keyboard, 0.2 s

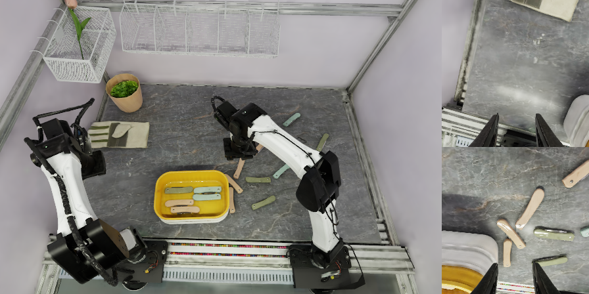R 72 793 394, -3 100 1, 99 3 12, 39. L -377 744 319, -7 97 23, 96 0 29, 40. Camera 936, 2 88 48, 100 -2 0

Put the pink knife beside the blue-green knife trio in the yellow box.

R> d7 f38 w9 k2 e13 l1 L> x1
